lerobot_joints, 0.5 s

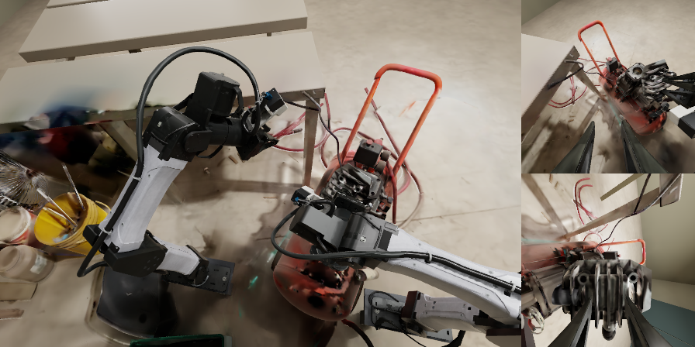R joints 74 82 78 -68 54 -7, 210 -74 718, 82 -4 -56, 53 -30 79, 41. L joints -28 83 110 -72 16 22, 285 110 845, 50 -56 -66, -80 -59 -10, 33. Camera -86 8 1343, 47 18 -87, 20 -98 -9
{"right_j1.pos": 73.5, "right_j2.pos": 81.6, "right_j3.pos": 77.8, "right_j4.pos": -67.6, "right_j5.pos": 53.7, "right_j6.pos": -6.9, "right_grip.pos": 44, "left_j1.pos": -28.2, "left_j2.pos": 82.5, "left_j3.pos": 110.2, "left_j4.pos": -71.6, "left_j5.pos": 15.6, "left_j6.pos": 22.0, "left_grip.pos": 36}

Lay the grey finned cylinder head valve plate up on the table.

{"right_j1.pos": 84.4, "right_j2.pos": 65.4, "right_j3.pos": 55.5, "right_j4.pos": -31.1, "right_j5.pos": 69.5, "right_j6.pos": -66.1, "right_grip.pos": 0, "left_j1.pos": -37.6, "left_j2.pos": 85.4, "left_j3.pos": 119.3, "left_j4.pos": -84.8, "left_j5.pos": 27.6, "left_j6.pos": 36.5, "left_grip.pos": 37}
